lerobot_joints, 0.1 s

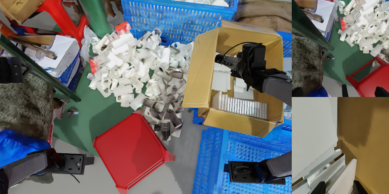R joints 13 104 62 -5 21 -71, 460 -352 73, 68 -20 -70, 68 -17 71, 37. L joints 13 76 99 -83 7 11, 277 447 311, 50 0 -87, 2 -100 1, 92. Camera 46 27 794, 31 3 -95, 4 -100 -2
{"right_j1.pos": 12.9, "right_j2.pos": 104.0, "right_j3.pos": 61.5, "right_j4.pos": -5.3, "right_j5.pos": 21.1, "right_j6.pos": -70.8, "right_grip.pos": 40, "left_j1.pos": 13.4, "left_j2.pos": 75.9, "left_j3.pos": 99.2, "left_j4.pos": -83.3, "left_j5.pos": 7.4, "left_j6.pos": 10.5, "left_grip.pos": 100}

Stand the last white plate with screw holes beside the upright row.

{"right_j1.pos": 12.1, "right_j2.pos": 104.2, "right_j3.pos": 63.1, "right_j4.pos": -4.6, "right_j5.pos": 21.2, "right_j6.pos": -70.7, "right_grip.pos": 42, "left_j1.pos": 13.4, "left_j2.pos": 75.9, "left_j3.pos": 99.2, "left_j4.pos": -83.3, "left_j5.pos": 7.4, "left_j6.pos": 10.5, "left_grip.pos": 100}
